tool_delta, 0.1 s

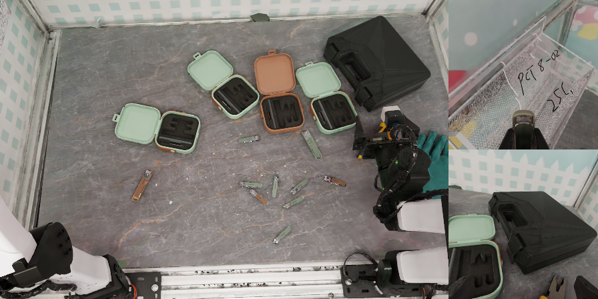R 352 777 385, 3 19 98, 98 -18 1, 91. L -439 417 348, -59 49 64, 77 10 63, 17. Camera 880, -2 93 37, 100 2 0

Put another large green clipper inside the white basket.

R500500500 L517474515509505495485
